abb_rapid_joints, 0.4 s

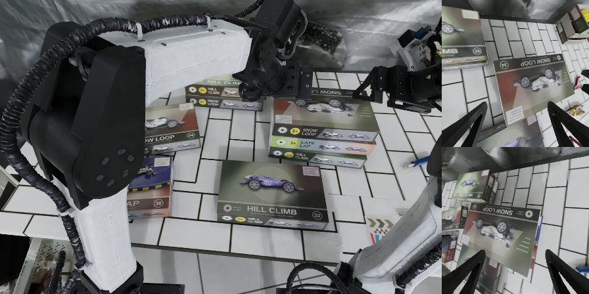R joints -31 99 84 -55 -36 -27, 380 -303 170, 54 36 -76, 15 -93 -34, 94. L joints -36 104 88 -33 5 -25, 392 -109 170, 47 -44 -76, -30 -90 33, 94. Camera -90 7 558, 64 3 -77, 4 -100 -1
T_ROB_R: MoveAbsJ [-30.6,98.6,83.7,-55.1,-35.6,-26.9], vmax, fine, tool0;
T_ROB_R: g_MoveTo 94.0;
T_ROB_L: MoveAbsJ [-35.7,104.5,87.5,-33.0,4.6,-25.2], vmax, fine, tool0;
T_ROB_L: g_MoveTo 94.0;

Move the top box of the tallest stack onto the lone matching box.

T_ROB_R: MoveAbsJ [-30.5,99.4,71.9,-42.2,-35.9,-26.4], vmax, fine, tool0;
T_ROB_L: MoveAbsJ [-36.3,106.8,78.6,-21.9,4.3,-25.1], vmax, fine, tool0;
